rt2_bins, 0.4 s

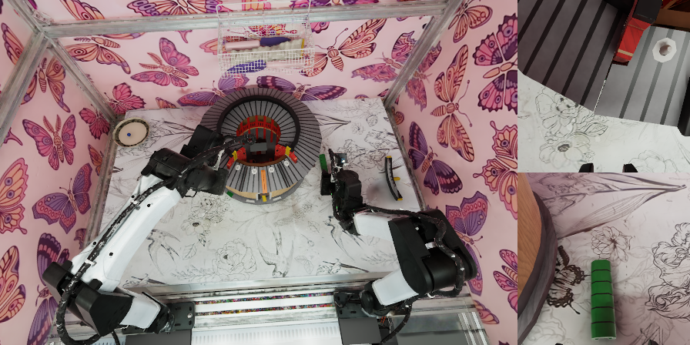R 404 -255 67, 86 -4 -52, -4 -100 1, 47. L 326 116 221, 33 -12 -93, -32 -95 1, 16. Camera 25 7 869, 44 -2 -90, -6 -100 -1

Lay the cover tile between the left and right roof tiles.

0 131 128 115 129 130 128 122 128 128 128 128 128 128 212
